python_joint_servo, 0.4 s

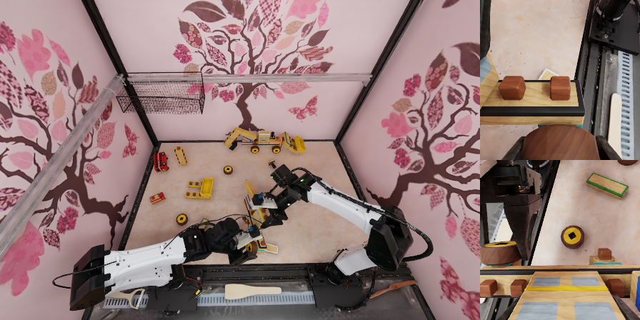R joints 38 87 66 -53 -43 -54, 173 -25 169, -27 67 -70, 96 21 -17, 63. L joints -67 56 31 -18 14 0, 74 18 130, 5 -74 -67, -96 -21 17, 51. Camera -123 63 887, 63 -1 -77, -2 -100 0
right.servo_j([0.664, 1.520, 1.151, -0.924, -0.757, -0.944])
right.gripper.move(0.063)
left.servo_j([-1.170, 0.981, 0.538, -0.309, 0.247, -0.007])
left.gripper.move(0.051)

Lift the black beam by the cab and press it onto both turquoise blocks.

right.servo_j([0.664, 1.524, 1.151, -0.943, -0.734, -0.953])
right.gripper.move(0.050)
left.servo_j([-1.178, 1.014, 0.534, -0.275, 0.248, -0.010])
left.gripper.move(0.080)
